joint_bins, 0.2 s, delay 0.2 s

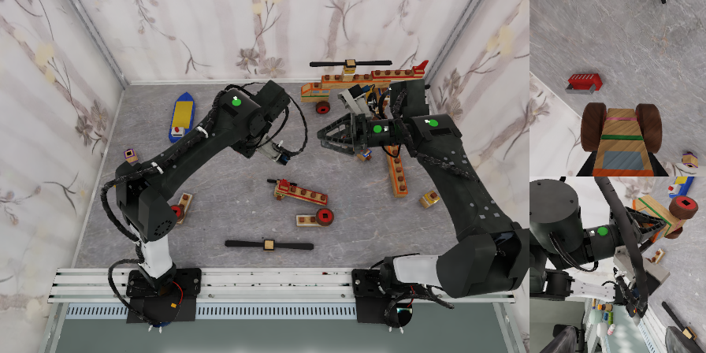R joints 10 77 72 -47 -72 19, 264 -108 313, 6 96 -26, 32 -26 -91, 69. L joints -45 108 107 -74 -20 82, 338 72 207, 43 10 -90, -77 55 -31, 31. Camera -127 9 879, 47 2 -88, 1 -100 -2

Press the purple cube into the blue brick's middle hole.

128 128 128 128 128 128 183 142 129 118 137 153 124 0
